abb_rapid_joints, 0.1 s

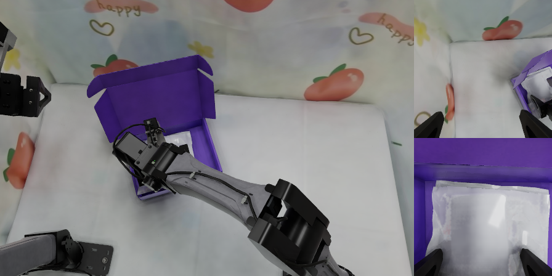R joints 65 126 100 -46 17 38, 253 114 45, 38 14 -91, 39 -92 3, 92. L joints 12 77 99 -83 6 11, 280 358 302, 48 1 -88, 0 -100 -1, 92. Camera 36 -23 786, 37 4 -93, 11 -99 0
T_ROB_R: MoveAbsJ [64.7,125.7,99.9,-45.8,17.4,38.1], vmax, fine, tool0;
T_ROB_R: g_MoveTo 92.0;
T_ROB_L: MoveAbsJ [12.5,77.1,99.4,-83.4,6.1,11.3], vmax, fine, tool0;
T_ROB_L: g_MoveTo 92.0;

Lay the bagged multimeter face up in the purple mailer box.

T_ROB_R: MoveAbsJ [64.9,123.7,101.3,-47.9,16.5,38.1], vmax, fine, tool0;
